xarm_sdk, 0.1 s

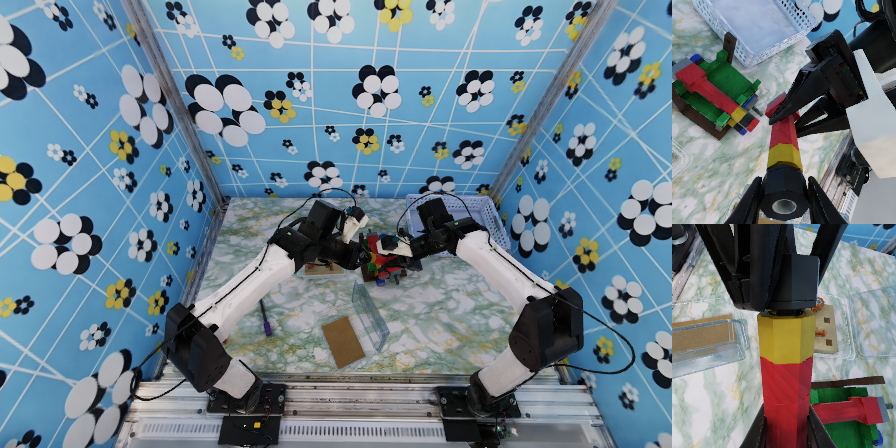R 309 -66 212, 4 75 -66, 97 12 19, 26. L 288 1 265, 23 -73 -64, -65 -60 46, 30. Camera -124 65 896, 64 1 -77, 1 -100 0
right.set_servo_cartesian([309.2, -65.8, 211.7, 163.9, -46.3, 108.6])
right.set_gripper_position(232)
left.set_servo_cartesian([287.9, 0.9, 264.7, 144.4, -38.1, -23.5])
left.set_gripper_position(266)

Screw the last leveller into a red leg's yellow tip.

right.set_servo_cartesian([307.0, -61.7, 210.8, 163.6, -46.3, 109.5])
right.set_gripper_position(0)
left.set_servo_cartesian([287.2, -0.1, 268.0, 144.0, -38.9, -24.1])
left.set_gripper_position(0)
